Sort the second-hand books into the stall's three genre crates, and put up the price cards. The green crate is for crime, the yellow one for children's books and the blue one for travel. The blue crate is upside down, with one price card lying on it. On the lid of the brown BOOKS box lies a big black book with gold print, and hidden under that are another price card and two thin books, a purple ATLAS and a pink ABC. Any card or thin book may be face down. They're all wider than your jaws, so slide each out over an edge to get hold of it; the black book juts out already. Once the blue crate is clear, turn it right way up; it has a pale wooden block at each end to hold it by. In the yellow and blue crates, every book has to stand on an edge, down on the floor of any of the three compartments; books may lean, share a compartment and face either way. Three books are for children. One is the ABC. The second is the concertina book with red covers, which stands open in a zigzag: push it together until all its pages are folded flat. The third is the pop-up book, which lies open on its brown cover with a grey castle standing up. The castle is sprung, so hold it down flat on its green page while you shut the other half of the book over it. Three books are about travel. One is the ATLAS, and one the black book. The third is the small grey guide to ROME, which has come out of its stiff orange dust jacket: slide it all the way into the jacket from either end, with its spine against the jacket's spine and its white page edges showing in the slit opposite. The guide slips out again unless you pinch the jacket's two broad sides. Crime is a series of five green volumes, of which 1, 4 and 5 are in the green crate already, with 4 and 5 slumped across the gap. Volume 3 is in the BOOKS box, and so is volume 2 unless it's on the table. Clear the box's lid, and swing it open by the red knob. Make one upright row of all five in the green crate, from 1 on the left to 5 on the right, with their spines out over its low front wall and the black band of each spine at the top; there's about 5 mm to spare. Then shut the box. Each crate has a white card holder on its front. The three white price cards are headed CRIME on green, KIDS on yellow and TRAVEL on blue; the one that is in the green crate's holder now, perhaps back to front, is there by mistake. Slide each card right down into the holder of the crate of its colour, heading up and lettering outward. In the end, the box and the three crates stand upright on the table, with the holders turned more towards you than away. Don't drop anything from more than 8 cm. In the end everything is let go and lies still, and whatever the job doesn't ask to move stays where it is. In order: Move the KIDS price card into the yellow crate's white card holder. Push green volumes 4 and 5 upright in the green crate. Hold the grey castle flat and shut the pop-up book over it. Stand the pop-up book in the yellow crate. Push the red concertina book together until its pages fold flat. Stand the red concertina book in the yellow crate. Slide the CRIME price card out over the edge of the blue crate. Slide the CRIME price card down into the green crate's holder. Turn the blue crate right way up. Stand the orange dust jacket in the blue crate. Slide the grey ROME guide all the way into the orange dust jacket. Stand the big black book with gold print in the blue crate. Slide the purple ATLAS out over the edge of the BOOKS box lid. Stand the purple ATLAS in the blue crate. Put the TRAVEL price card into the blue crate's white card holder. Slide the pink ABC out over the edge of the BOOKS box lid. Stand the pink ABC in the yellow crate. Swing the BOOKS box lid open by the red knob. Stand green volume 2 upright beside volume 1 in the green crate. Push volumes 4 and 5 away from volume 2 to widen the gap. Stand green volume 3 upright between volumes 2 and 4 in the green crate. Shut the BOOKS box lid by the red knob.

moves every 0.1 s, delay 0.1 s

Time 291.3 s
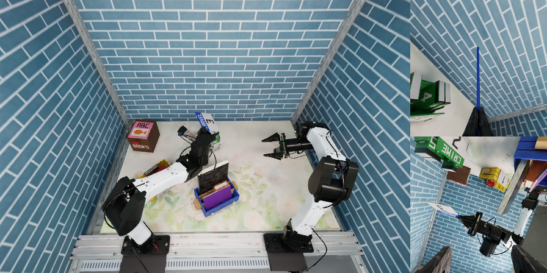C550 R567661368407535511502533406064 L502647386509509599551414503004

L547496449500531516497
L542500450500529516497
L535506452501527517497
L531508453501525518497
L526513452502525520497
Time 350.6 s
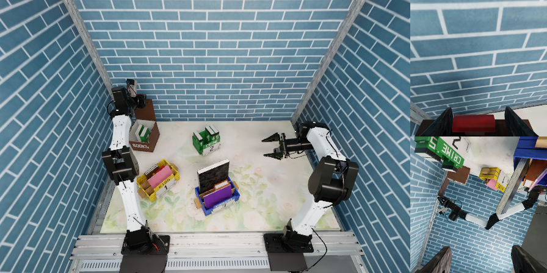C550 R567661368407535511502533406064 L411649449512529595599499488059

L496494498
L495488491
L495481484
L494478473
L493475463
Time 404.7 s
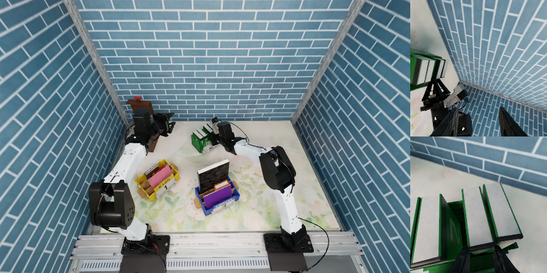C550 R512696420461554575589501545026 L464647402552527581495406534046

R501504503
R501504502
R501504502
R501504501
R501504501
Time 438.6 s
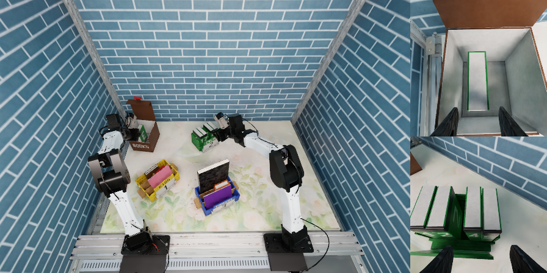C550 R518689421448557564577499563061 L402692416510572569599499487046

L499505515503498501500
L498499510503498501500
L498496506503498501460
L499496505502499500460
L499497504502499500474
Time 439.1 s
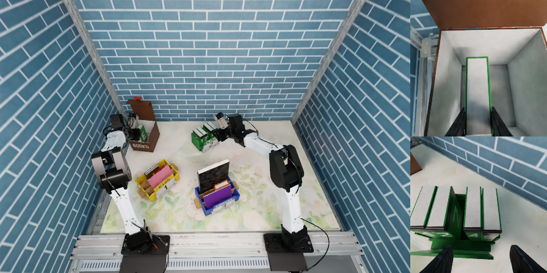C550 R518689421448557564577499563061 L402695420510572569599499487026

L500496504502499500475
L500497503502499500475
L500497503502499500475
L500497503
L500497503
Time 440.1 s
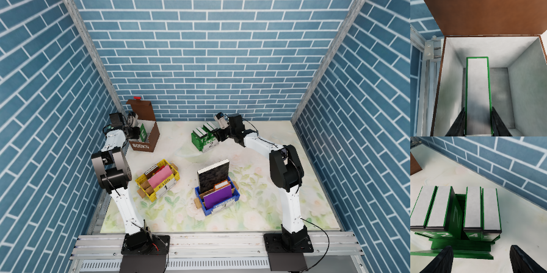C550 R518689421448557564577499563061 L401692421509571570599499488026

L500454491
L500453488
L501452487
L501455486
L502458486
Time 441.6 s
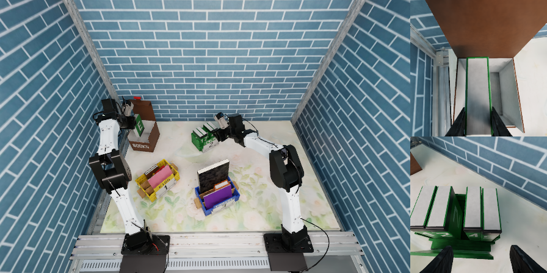C550 R518689421448557564577499563061 L402673419509572568599498488026

L499492499
hold
L500504501
L500505501
L500505501
L500505501
L500505501
L500505501
L500505501
L500505501
L500505501
R509495501499501500500 L504498496500504501490
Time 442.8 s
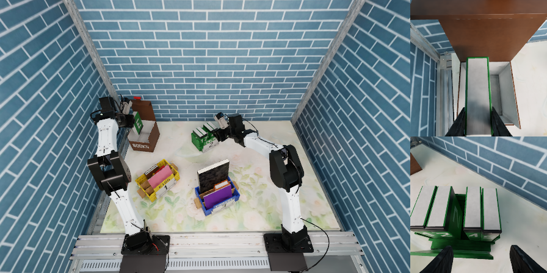C550 R518689421448557564577499563061 L402668419509570571599500488026

R517491501499503500500 L508492491501508503490
R536480500499506500500 L522479482503516506490
R552467498500510500500 L534465474506523508490
R567451494502513501500 L554453474512531507490
R573436492505514502500 L570447478517537506490
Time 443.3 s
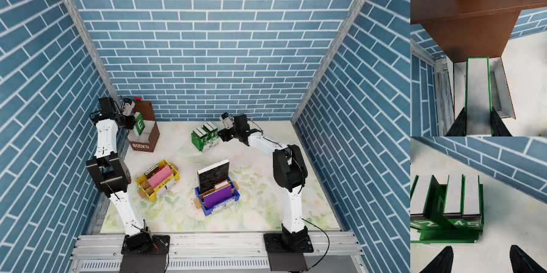C550 R529689421454561565582500558061 L406665415515569571597505474026

R571432490507515502500 L584458489520540503490
R568439487507514502500 L593471500520542500490
R554455485504512502500 L593480506522541497490
R543468485502510502500 L589481508524539496490
R524471489497506512500 L587478507528538496490
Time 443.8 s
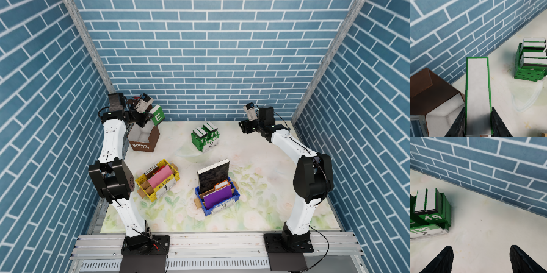C550 R556669419467555577591498541061 L436651414548552571575519436026

R510470492493504522500 L586473505531538496490
R496464495486501536500 L587471500535538497490
R486453499482499546500 L586474496536538497490
R481453499475497553500 L585482490537537498490
R479465494468495556500 L583486486539536499490
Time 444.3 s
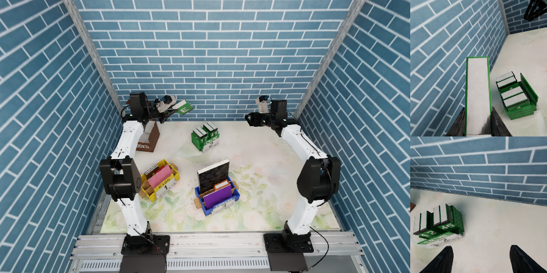C550 R561657420455551573589531534061 L469640415579524556542546422026

R479474487460493556500 L580489478542535499490
R479473482457491555500 L578489473544533499490
R479466478455488553495 L569491470544529498490
R479461474454486551495 L562493469542525497490
R475462469455482545500 L545497475533518497490
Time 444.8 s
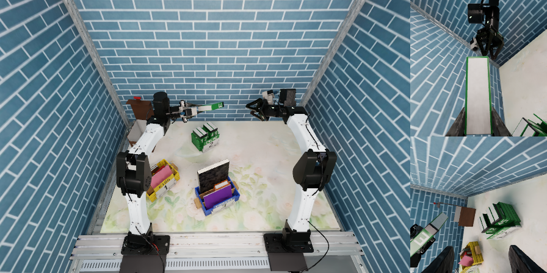C550 R556647421423538551549587509058 L501633405597501523512583445026

R471466464455479540500 L532502482525512498490
R471474467463480531500 L517506493514505499490
R475480471470482524500 L508510502506501499490
R482485478481487516500 L504514508
R487487484489491510500 L504515510496498500490
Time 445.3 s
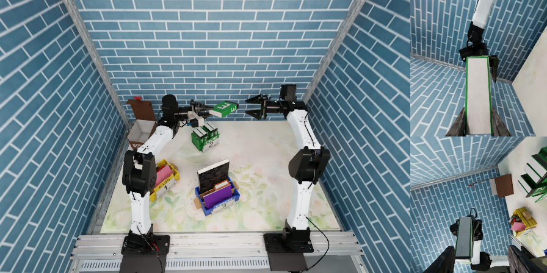C550 R549638414405520525512595472057 L511629396600494505507596472026

R491488488495494506500 L504517511494498501490
R494491491498495504500 L504518512493497501490
R495492492500496503500 L504516511493497501490
R495492493501496503500 L502510508494497501490
R496493494501497502500 L501504505496498500490
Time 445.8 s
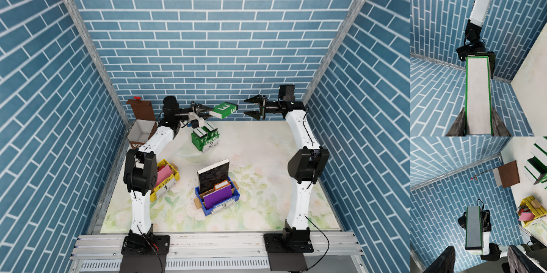C550 R547637412403516519508593465056 L511632398600494505507595470026

R497495495 L500500502
R498496496
R500497497
R500497498
R501496498
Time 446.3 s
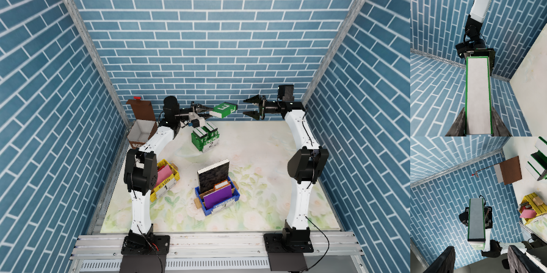C550 R546636411402514517508593465056 L511633399600495507508594468026

R501495498
R501495498
R500495498
R501496499
R500497499
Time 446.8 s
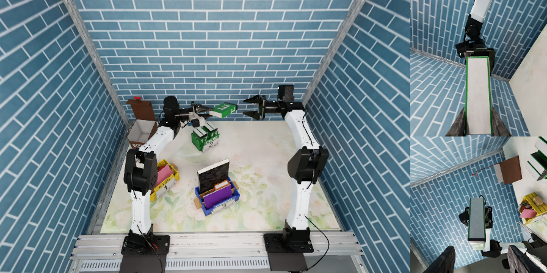C550 R546636411402514517508594465056 L511633399600495507508594467026

hold
hold
hold
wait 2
R492501501
R484500501500501499500
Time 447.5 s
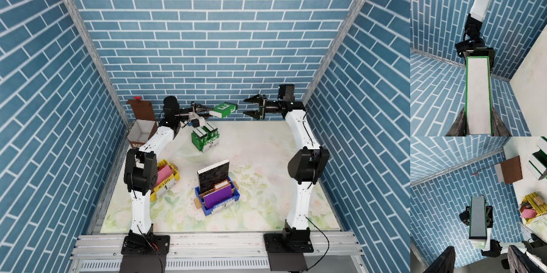C550 R546635411402514517508594466056 L511633399600494507508594468026

R485499501
R483498503
R486498505
R488500506500503499500
R490501506499503499500
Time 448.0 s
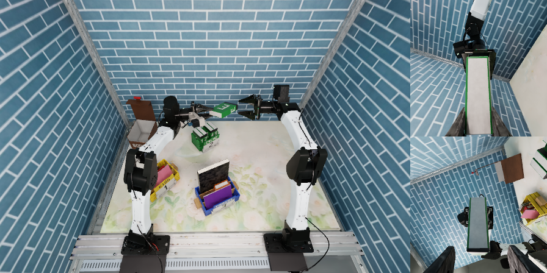C550 R540636410402514516508594467056 L511633399600494507508594468026

R491501505
R492500505
R492500505
R491501505
R492501505
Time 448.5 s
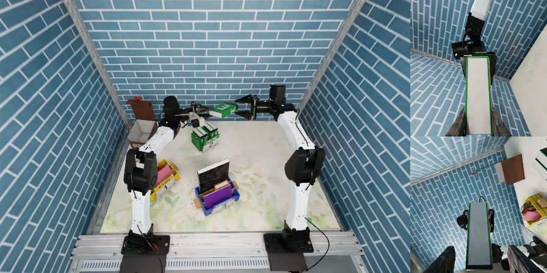C550 R536636411403515517509594466056 L511633399600494507508594468026

R495502504
R498502504
R500502504499502499460
R500502504500502499460
R500501504500502499463
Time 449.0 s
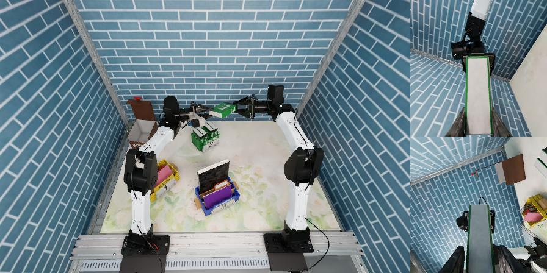C550 R534636411403515517509594466032 L511633399600494507508594468026

R500501503500502500475
R500501503500502500475
R500501503500501500475
R500500502
R500500502
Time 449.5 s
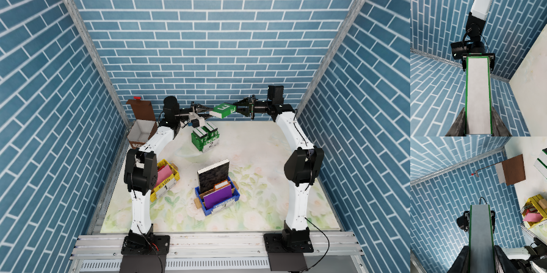C550 R534636411403515517508594467026 L511633399600494507508594468026

R500500502
R500500502
R500500502
R500500502
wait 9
L500501500500500500521
L501501500500500500521
L501501500500500500518
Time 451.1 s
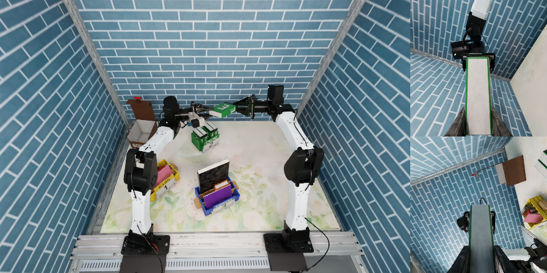C550 R534636412403516519508594467026 L511633399600494507508595468036

R500501496
R499500495500496501490
R499500495500496501490
R499500495500496501490 L491502500
R499501495500497501490 L483502500
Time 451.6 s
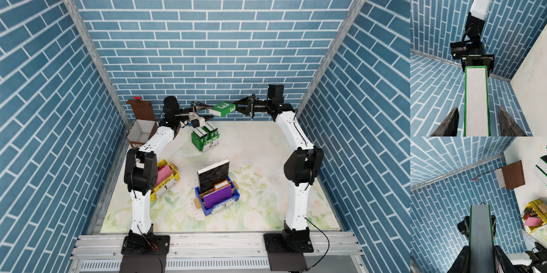C550 R534636413404516521509594466026 L511633399600494507508595469045

R500501496 L477503499
R500501497 L473499498
R500501498 L473495497
R501502499 L478493494
L483491492500501501500
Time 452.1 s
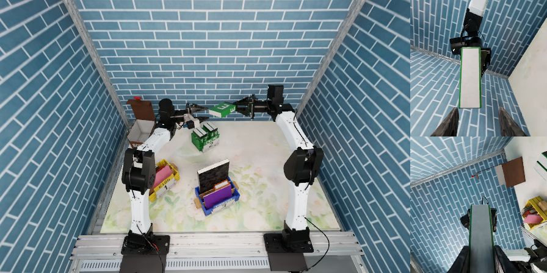C550 R534636412403516519509594466026 L505636400599494508508594468045

L485490491
R501497500 L486488491
R501496500 L485489492
R500495499 L485492493
R500496499 L486493494
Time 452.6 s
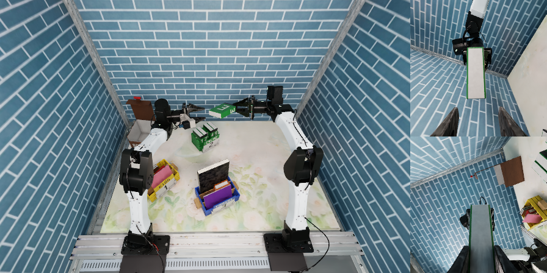C550 R534637412403516518509593465026 L501636400600495508508594468045

R500496499 L489492493
R501497499 L492490493
R501497499 L494490493
R500497499 L495489493
R500497499 L494489494
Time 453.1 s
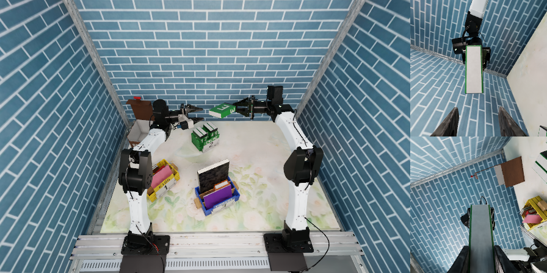C550 R534637412403516518509594466026 L499637400600495508507594468045

R500497499 L495490494
R501497499 L495491495
R500497499 L496495497
R500497499 L498499499
R500497499 L500502501
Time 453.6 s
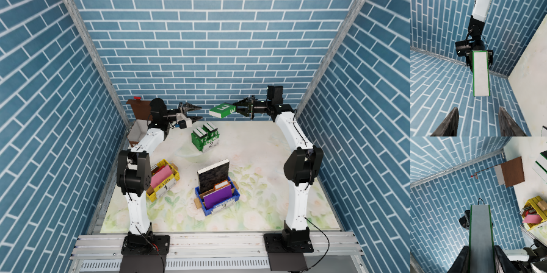C550 R534637412403516518509594466026 L498633398600495507507595469045

R501498500 L501503501
L500502501
L500502501
L500502501
L500502501
L500502501
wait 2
R494503503505502497490 L495497501497497499500
R488506506511503493490 L490493501494494499500
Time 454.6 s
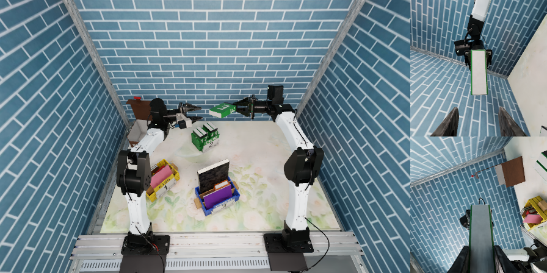C550 R534636412403516519509594467026 L498634398600495507507594468045

R477512511524506485490 L478482499488488498500
R466517513534507478490 L468469497484482497500
R459520516544507470490 L462462494483478495500
R459522518550508465490 L462464494482476495500
R465522519553507460490 L470477497483480495500
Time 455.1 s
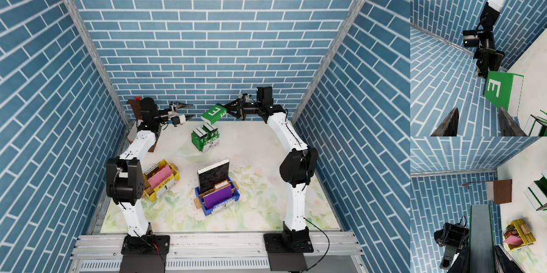C550 R523642415409528530528596495026 L487626396597495525516588456045

R471521521554507456490 L478489502484483496500
R477521519553505453490 L487501506488489497500
R480521518551505451490 L494506507491493498500
R484520515545503452490 L497505506495496499500
R488520513541503454490 L498501504498497500500
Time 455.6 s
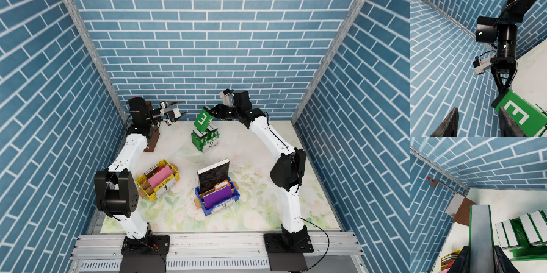C550 R507651417429545554569557544026 L480622394592496540527581448045

R493515512535502459490 L499499502
R496514512530502464490 L499498502
R498508512525502470490 L499497501
R498506511521502475490 L500496500
R496508509518502477490 L500496499
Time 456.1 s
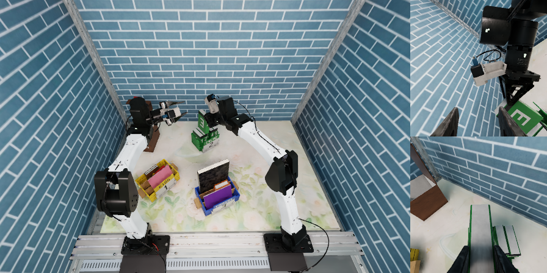C550 R502656416447551568581507558026 L480623395591497542528579446045

R494510508517502479490 L500496499
R492514507515501480490 L500496498
R492518506514501482490 L500496498
R495515508511501487490 L500496498
R498511509508502492490 L500497499
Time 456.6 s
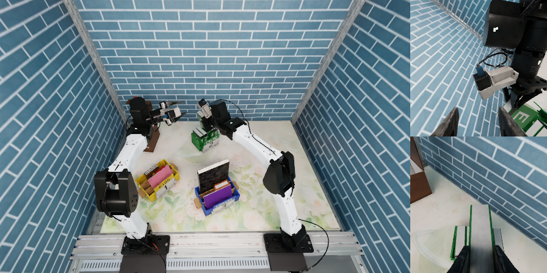C550 R500658415458550576577476559026 L480623395590497542528580446045

R500504510506502496490 L500498500
R499502510506503498490
R498503509505502499490
R498503509504502499490
R497505507503501499490
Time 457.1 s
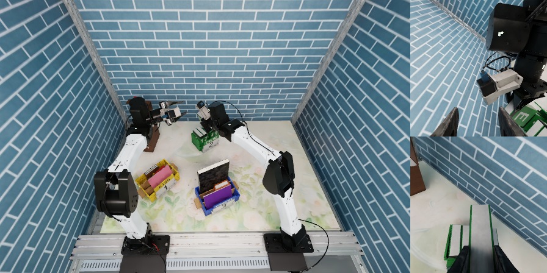C550 R500658416461549578577470557026 L480622395590496542528580447045

R497508505
R497510503
R497511502
R498509500
R499505499
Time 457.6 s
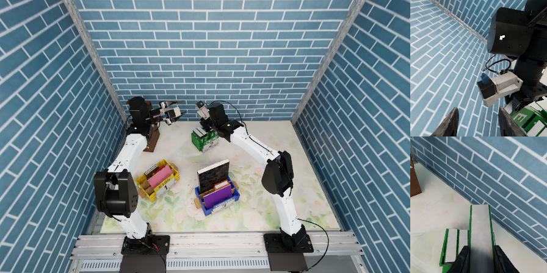C550 R500659418462547580577468555026 L480622395590496542528580447045

hold
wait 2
R501503500
R502506500500500501490
R502508500
R501506500
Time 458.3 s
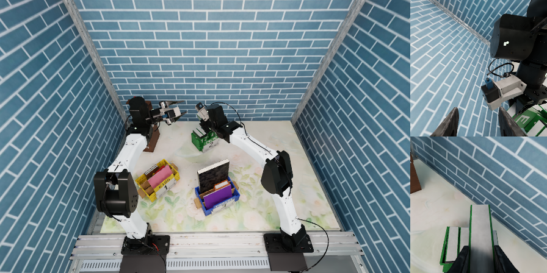C550 R499663417463549579576468556026 L480622395590496542528580447045

R500497501502500503490
R500497500502500503490
R500499499
R500501498
R502501497
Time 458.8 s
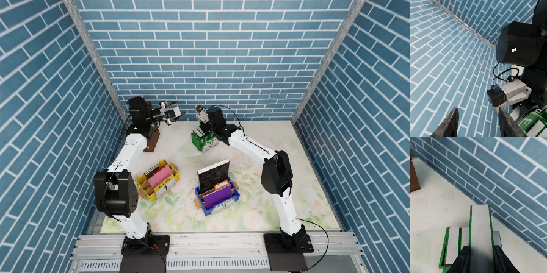C550 R499665418462546580577467555026 L480622395590496542528580447045

R503501497
R503501496497500501490
R503501496496500502490
R503502495495500503490
R502502495495500503490
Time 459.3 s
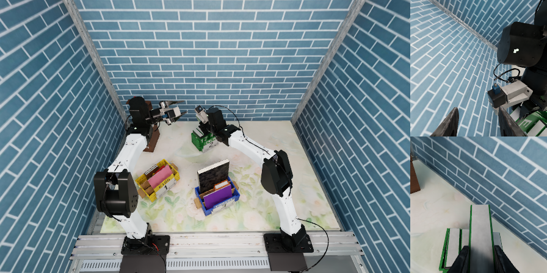C550 R498666418462545580577467555026 L480622395590496542528580448045

R502502495495500504490
R502503495494500504490
R502503495495500503490
R502503495495499502490
R501503495495499502490
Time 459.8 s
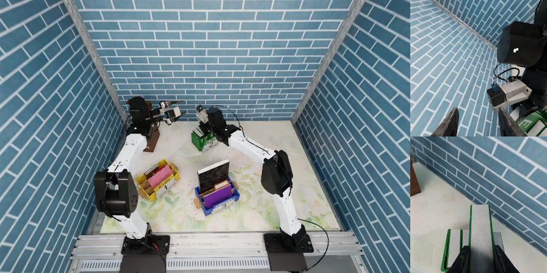C550 R498665418461545581578470554026 L480622395590496542528580448045

R501504495495499501490
R500504494496499501490
R500504495496499500490
R502504496497499499490
R502505498
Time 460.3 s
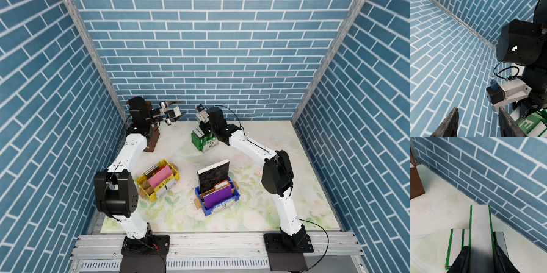C550 R498665417460546579579474556026 L480622395590496542528580448045

R502504499
R501504498
R502504499
R502504499
R502504500
R501504499
R501504500
R501504500
R501503500
R501503500
R501503500
R501503500
R501503500
R501502500
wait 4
R502502502499501501490
R505502503498501502490
R505502504497500504490
R505502504496500505490
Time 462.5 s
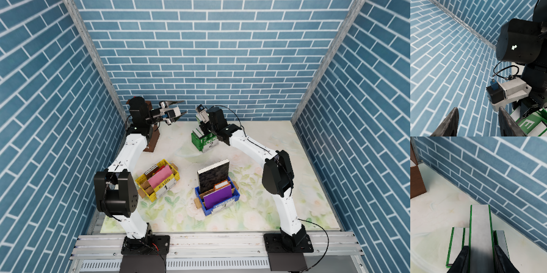C550 R498665417459547578578474557026 L480622395590496542528580447045

R506503505495500506490
R507503505495500507490
R506504505495501507490
R505505504494500508490
R504506504494500508490
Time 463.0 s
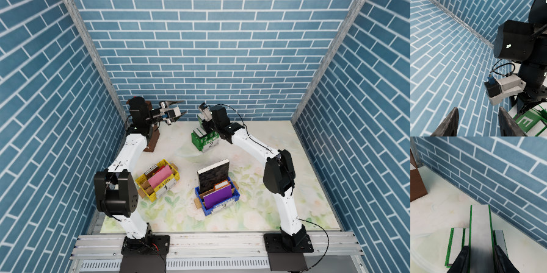C550 R500665419457547577579479557026 L480622395590496542528580447045

R503507503494500508490
R503508503494500507490
R503510503493500507490
R503512503493499507490
R503513504493499507490
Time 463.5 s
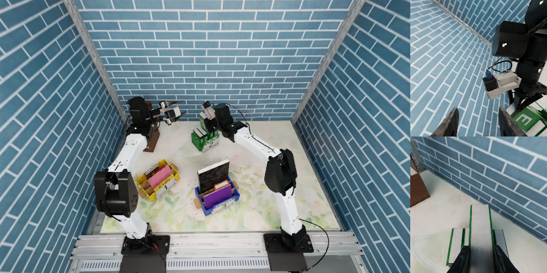C550 R502664420454547575581487558026 L480622395590496542528580447045

R502514504493500507490
R502516503493500506490
R501517503493500505490
R502518503494500505490
R501517503494500504490
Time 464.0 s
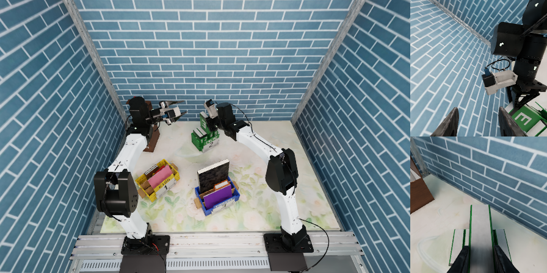C550 R504664420451547573581494558026 L480622395590496542528580447045

R501518503495500502490
R500518502496500501490
R499518502496500501490
R500518502496500501490
R500518502496500501490
R499518502496500501490
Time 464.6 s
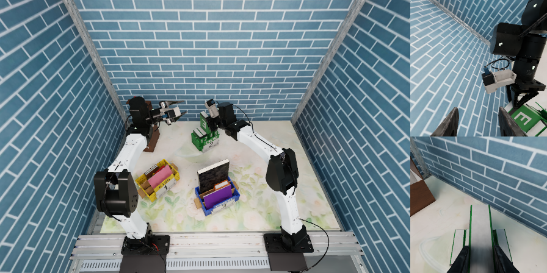C550 R504664421450547573581497558026 L480622395590496542528580447045

R499518501496500500490
R497517500496499500490
R497517499497499499490
R497517499497499499490
R497517499497499499490
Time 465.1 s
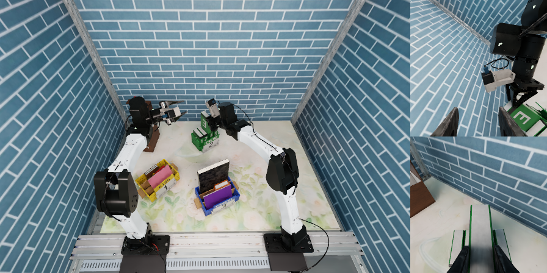C550 R505664421450546573582498558026 L480622395590496542528580447045

R497517499497499499490
R497517499496499499490
R496512499496499499490
R496507499496499499490
R496501499497499499490
R497494500
R497492500
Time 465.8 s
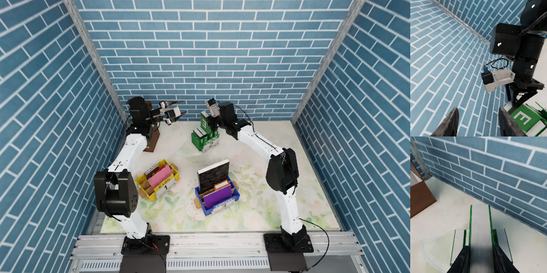C550 R505664421449548572581500558026 L480622395590496542528580447045

R496488500501499499490
R495489499503500498490
R495489499506500498490
R496489500508500497490
R496489499510501497490
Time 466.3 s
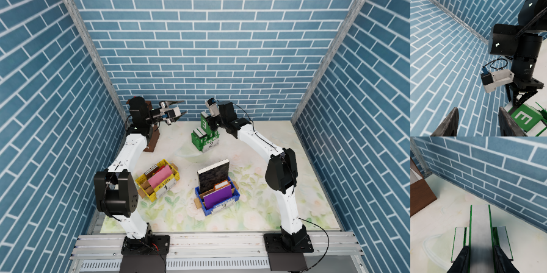C550 R505664421450550571581499558026 L480622395590496542528580447045

R494489498511500497490
R492489497512500497490
R492489498512500497490
R492489498512500497490
R492489499512500497490
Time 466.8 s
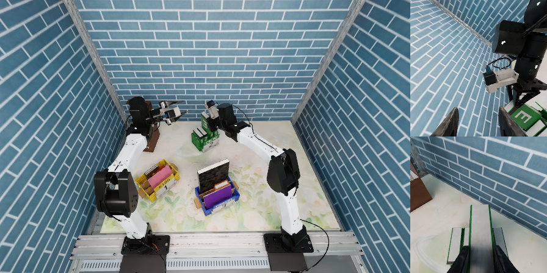C550 R505664420452546575582492557026 L480622395590496542528580447045

R492489500513501497490
R493488501513501498490
R493488502513501498490
R493487502513501498490
R494487503513501499490
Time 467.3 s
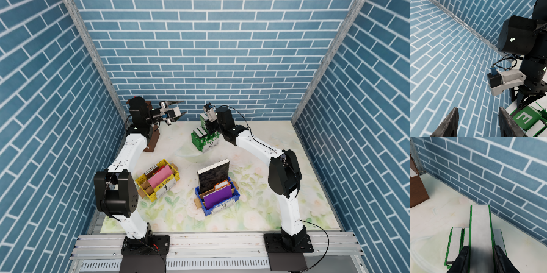C550 R504664418454543578581484556026 L480622395590496542528580447045

R495487504513501499490
R495486505513501500490
R496486506511501500490
R497486506510501501490
R498486506508501501490
